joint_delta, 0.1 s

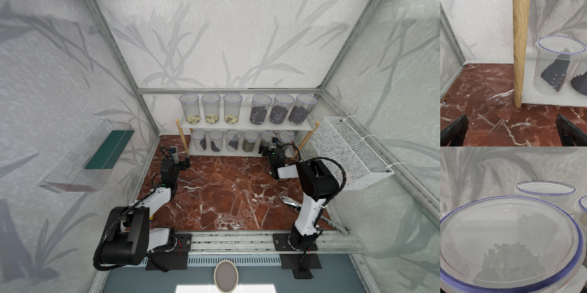R joints 7 116 51 58 9 0, 531 -266 124, 99 -4 -13, -4 -100 0, 93. L joints -2 77 28 35 -4 -1, 402 300 170, 97 4 -26, 4 -100 0, 93. Camera -53 61 802, 64 0 -77, -1 -100 0

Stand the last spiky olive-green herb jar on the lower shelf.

R510462439525512502501 L500500500500500500501
